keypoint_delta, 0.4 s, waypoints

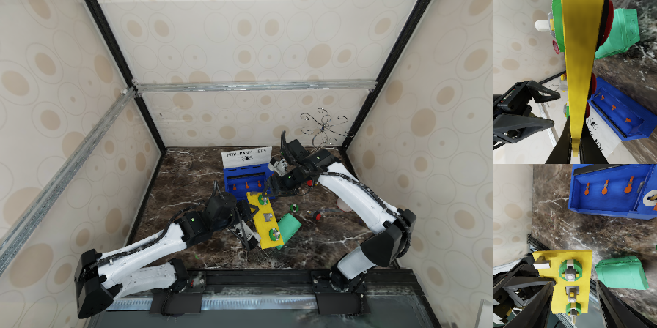R 85 619 378, -56 83 1, 79 54 29, 59. L 25 640 327, 73 50 47, -57 82 1, 8. Camera 883, -1 76 65, 100 1 0

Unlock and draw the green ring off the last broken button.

R478523495496496494502502500 L500500500504493500496506500
